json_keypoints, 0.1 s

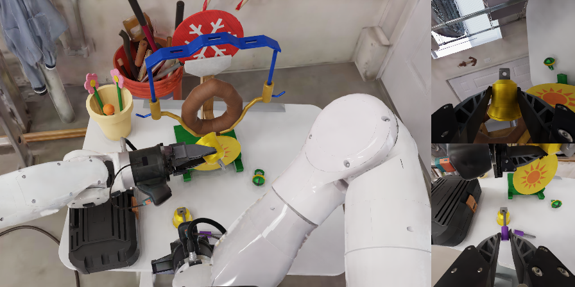R 307 15 74, 67 14 -73, 21 -98 1, 13. L 451 -28 177, 26 -97 0, 25 7 -97, 45. Camera 7 -15 868, 56 -3 -83, -1 -100 3
{"right": {"points": [226.6, -1.0, 161.3, 303.7, 31.7, 73.8, 310.9, -0.8, 74.3]}, "left": {"points": [420.5, 88.2, 177.3, 459.3, -25.6, 145.5, 443.1, -30.0, 208.6]}}

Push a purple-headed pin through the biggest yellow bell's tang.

{"right": {"points": [223.1, -0.1, 186.1, 302.1, 27.2, 99.4, 306.4, 7.7, 99.5]}, "left": {"points": [420.3, 88.2, 177.5, 453.5, -27.2, 167.5, 448.5, -28.5, 186.9]}}
